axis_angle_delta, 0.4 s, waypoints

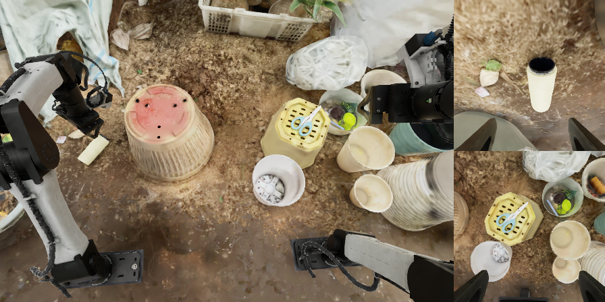R 279 -353 400, 46 0 -89, -1 -100 -1, 94. L 415 408 108, -17 18 -97, -62 -78 -4, 75. Camera 42 1 801, 36 -6 -93, -7 -100 4

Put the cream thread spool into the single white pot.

left position: -0.7 -0.3 -7.1; rotation: 0.20 0.70 0.68 6.7; gripper: 7.6
